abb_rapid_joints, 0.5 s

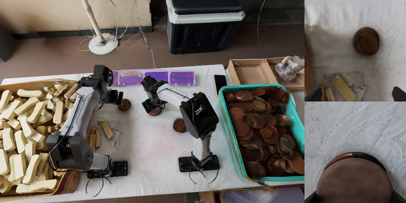R joints 32 108 75 -46 1 5, 324 -28 38, 15 8 -99, 45 -89 0, 90. L joints -7 86 76 -66 0 0, 310 193 160, 25 -2 -97, -12 -99 -1, 94. Camera -86 -7 872, 47 -1 -88, -6 -100 -2
T_ROB_R: MoveAbsJ [32.2,108.4,74.5,-46.5,0.8,5.3], vmax, fine, tool0;
T_ROB_R: g_MoveTo 90.0;
T_ROB_L: MoveAbsJ [-7.0,85.8,75.7,-65.7,-0.1,-0.2], vmax, fine, tool0;
T_ROB_L: g_MoveTo 94.3;

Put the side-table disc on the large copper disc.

T_ROB_R: MoveAbsJ [32.2,108.7,73.2,-45.7,0.7,5.0], vmax, fine, tool0;
T_ROB_R: g_MoveTo 84.6;
T_ROB_L: g_MoveTo 94.6;
